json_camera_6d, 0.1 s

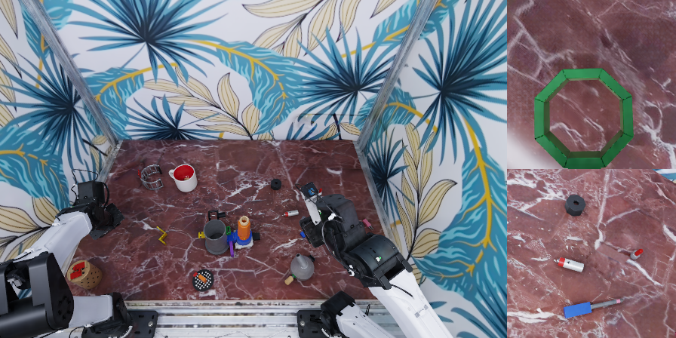R 166 121 685, -9 -18 98, 88 -47 0, 63. L -480 183 867, -25 28 93, 72 -59 37, 15. Camera 883, 1 -62 -78
{"right": {"position": [0.166, 0.121, 0.685], "rotation": [-0.457, -0.866, -0.203, 0.884, -0.467, 0.000], "gripper": 0.063}, "left": {"position": [-0.480, 0.183, 0.867], "rotation": [-0.649, -0.759, 0.053, 0.718, -0.588, 0.373], "gripper": 0.015}}

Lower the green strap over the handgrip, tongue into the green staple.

{"right": {"position": [0.150, 0.104, 0.683], "rotation": [-0.687, -0.581, -0.437, 0.701, -0.688, -0.187], "gripper": 0.064}, "left": {"position": [-0.401, 0.171, 0.834], "rotation": [-0.683, -0.679, 0.269, 0.730, -0.645, 0.225], "gripper": 0.000}}
